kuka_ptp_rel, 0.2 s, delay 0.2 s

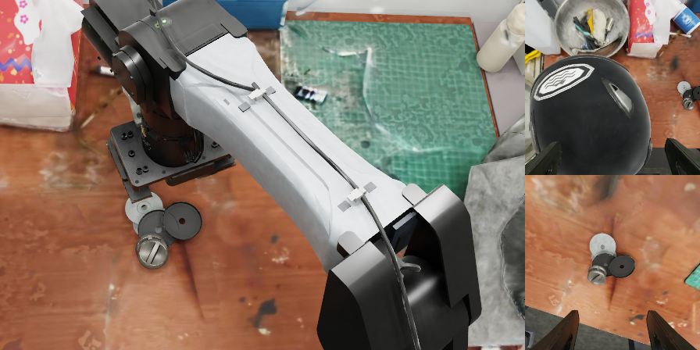R joints 35 117 108 -79 -1 13, 324 3 127, 2 3 -100, 38 -92 -2, 62. L joints 13 78 99 -83 5 12, 281 279 300, 47 2 -88, 1 -100 -2, 92. Camera 8 0 798, 43 -13 -89, -6 -99 11

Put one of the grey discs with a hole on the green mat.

R: PTP_REL {A1 0.67, A2 3.20, A3 -0.48, A4 1.90, A5 0.11, A6 -0.98}
